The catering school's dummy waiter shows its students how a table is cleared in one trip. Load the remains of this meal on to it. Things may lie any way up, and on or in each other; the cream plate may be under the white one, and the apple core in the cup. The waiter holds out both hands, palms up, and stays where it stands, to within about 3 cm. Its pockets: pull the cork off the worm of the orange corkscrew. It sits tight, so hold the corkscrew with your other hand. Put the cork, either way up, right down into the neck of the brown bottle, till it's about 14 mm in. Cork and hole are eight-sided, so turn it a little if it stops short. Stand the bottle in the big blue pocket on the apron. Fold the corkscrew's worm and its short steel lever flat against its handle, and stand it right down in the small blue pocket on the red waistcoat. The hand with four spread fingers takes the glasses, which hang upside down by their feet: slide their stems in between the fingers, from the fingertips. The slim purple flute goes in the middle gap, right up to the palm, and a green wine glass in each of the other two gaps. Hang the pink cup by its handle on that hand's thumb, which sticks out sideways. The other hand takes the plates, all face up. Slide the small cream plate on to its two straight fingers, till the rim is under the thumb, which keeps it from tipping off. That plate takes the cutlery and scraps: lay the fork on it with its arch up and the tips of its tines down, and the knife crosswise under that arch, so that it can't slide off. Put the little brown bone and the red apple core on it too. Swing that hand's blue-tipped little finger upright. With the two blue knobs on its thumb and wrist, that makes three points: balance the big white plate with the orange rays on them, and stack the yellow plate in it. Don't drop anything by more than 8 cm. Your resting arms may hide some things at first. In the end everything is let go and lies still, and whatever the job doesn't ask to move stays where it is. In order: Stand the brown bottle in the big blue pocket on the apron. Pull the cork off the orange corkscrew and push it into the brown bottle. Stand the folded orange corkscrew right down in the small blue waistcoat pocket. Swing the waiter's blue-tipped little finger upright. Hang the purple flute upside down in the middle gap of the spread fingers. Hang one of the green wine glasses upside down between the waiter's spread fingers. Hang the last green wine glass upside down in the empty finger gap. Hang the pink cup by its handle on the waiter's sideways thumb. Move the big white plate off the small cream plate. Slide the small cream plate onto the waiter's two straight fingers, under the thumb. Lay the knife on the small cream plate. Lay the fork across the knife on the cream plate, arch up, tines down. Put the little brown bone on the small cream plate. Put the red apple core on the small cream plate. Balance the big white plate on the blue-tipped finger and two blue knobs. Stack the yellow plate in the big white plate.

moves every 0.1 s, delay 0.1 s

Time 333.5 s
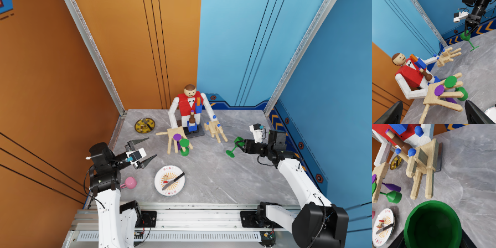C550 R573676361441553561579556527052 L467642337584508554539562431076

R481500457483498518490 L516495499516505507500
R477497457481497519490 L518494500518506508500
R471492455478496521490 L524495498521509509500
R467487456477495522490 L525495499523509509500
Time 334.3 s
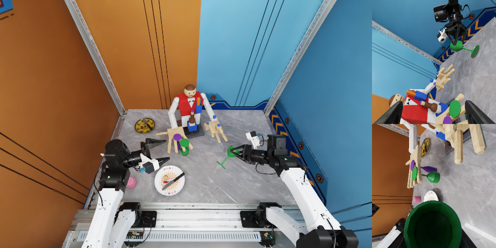C550 R558667343421544542552585510052 L483640333595505531512585448076

R472474490483495513490 L516495505519503504500
R472473493484495512490 L518495503518504504500
R470472496484495512490 L518495504518504504500
R469470500484495512490 L518495506519503503500
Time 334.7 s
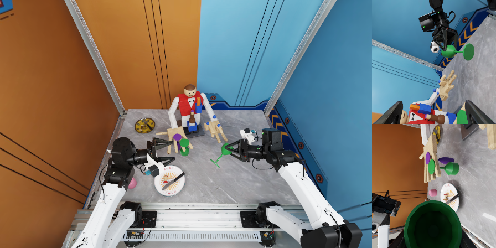C550 R549660342414539532541591499052 L490640332597505522505591459076

R469470503485495512490 L519494506519503503500
R470471506485495512490 L520491505521503502500
R472473506486495511490 L519490506520503501500
R475476505487495510490 L517488505520502500500
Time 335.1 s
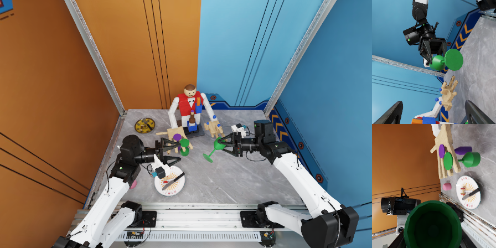C550 R539652345409534522532594487052 L497642332599506514498595470076

R480480502490496508490 L513486506518500499500
R484483501491496507490 L507486506514498499500
R486485500493496506490 L503486507510497498500
R488487501494496506490 L500487507508496498500
